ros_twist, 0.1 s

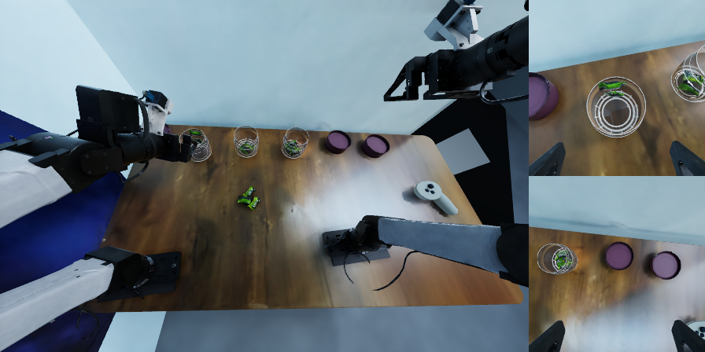R 269 -356 307, 48 -1 -88, -2 -100 1, 95. L 319 194 140, 66 -23 -71, -33 -94 0, 94. Camera 6 7 520, 42 -11 -90, -12 -99 6

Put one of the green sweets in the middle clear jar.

right_twist: {linear: {x: 0.006, y: 0.062, z: -0.044}, angular: {x: -0.17, y: -0.04, z: 0.63}}
right_gripper: {position: 0.094}
left_twist: {linear: {x: 0.149, y: -0.051, z: 0.026}, angular: {x: -0.30, y: -0.90, z: -0.01}}
left_gripper: {position: 0.095}
